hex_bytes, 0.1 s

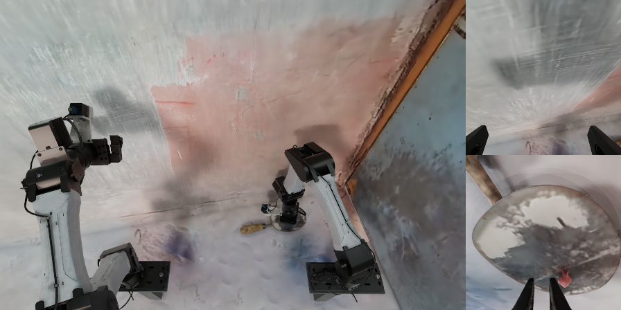R 228 1156 456, 13 99 -7, 28 3 96, 16. L -355 585 455, -1 57 82, 100 0 1, 95. Camera 1190, -1 82 57, 100 1 0

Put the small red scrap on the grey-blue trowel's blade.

7B47B86EB8137F57FD873800800800800800800000
